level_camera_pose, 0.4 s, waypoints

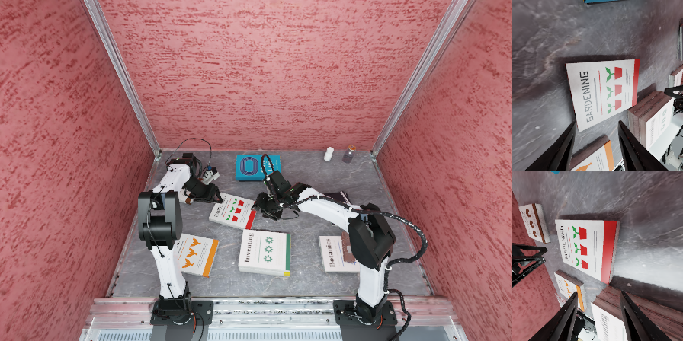R 19 827 470, -52 83 18, 81 55 -20, 54. L -162 840 527, 50 87 2, 83 -46 -32, 55. Camera 925, 1 77 63, 100 -1 0
R505707367448583518581555480054 L460710382550587502583454468055

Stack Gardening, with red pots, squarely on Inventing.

R500719373445581520579558479053 L458720386553585498580449468056
